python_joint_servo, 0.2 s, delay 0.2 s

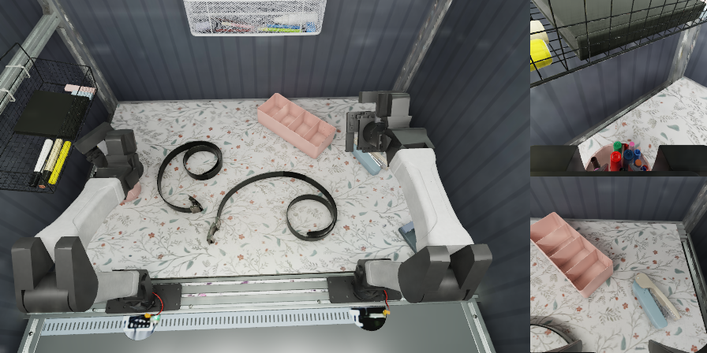R joints 0 73 72 -41 1 -1, 338 -311 221, 74 -2 -67, -1 -100 1, 73. L joints -2 75 48 -8 -48 -26, 342 411 157, 56 73 -38, 79 -62 -2, 22. Camera -155 -23 860, 53 -2 -85, -4 -100 0
right.servo_j([-0.006, 1.270, 1.259, -0.723, 0.012, -0.013])
right.gripper.move(0.073)
left.servo_j([-0.027, 1.307, 0.838, -0.141, -0.845, -0.456])
left.gripper.move(0.022)

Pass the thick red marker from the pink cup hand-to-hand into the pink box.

left.servo_j([-0.017, 1.324, 0.866, -0.139, -0.865, -0.461])
